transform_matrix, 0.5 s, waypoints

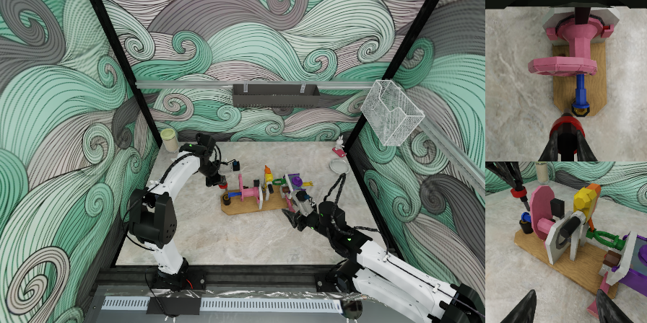R 236 -113 156, 69 60 -41, 66 -75 1, 59. L 348 154 165, 15 -41 -90, -98 -15 -9, 20. Camera -132 66 861, 65 1 -76, 1 -100 0
right matrix: 0.298 0.664 0.686 0.236 0.281 -0.747 0.602 -0.113 0.912 0.014 -0.409 0.156; gripper: 0.059
left matrix: 0.094 -0.985 0.147 0.348 -0.899 -0.147 -0.413 0.154 0.429 -0.094 -0.899 0.165; gripper: 0.020

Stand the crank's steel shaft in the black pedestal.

right matrix: 0.333 0.630 0.702 0.234 0.273 -0.777 0.568 -0.122 0.903 0.002 -0.430 0.151; gripper: 0.060
left matrix: 0.147 -0.987 0.068 0.332 -0.899 -0.162 -0.406 0.146 0.412 -0.001 -0.911 0.150; gripper: 0.000
